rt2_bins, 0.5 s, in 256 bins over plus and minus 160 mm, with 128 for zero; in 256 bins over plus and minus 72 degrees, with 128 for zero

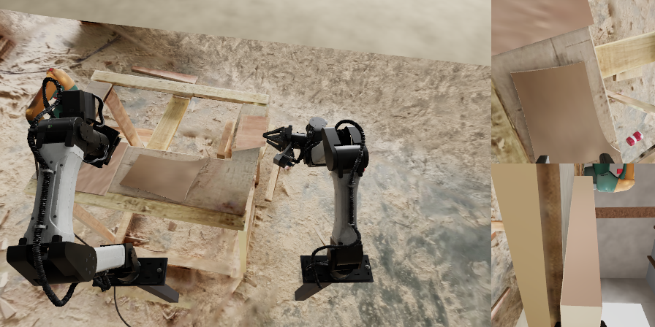R 452 -116 739, 19 98 -5, 3 4 100, 18. L 277 334 938, 42 6 -90, 83 -43 36, 31. Camera -177 -20 1640, 50 -2 -87, -2 -100 1

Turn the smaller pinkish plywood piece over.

0 122 133 179 128 132 127 255 128 128 128 128 128 128 170
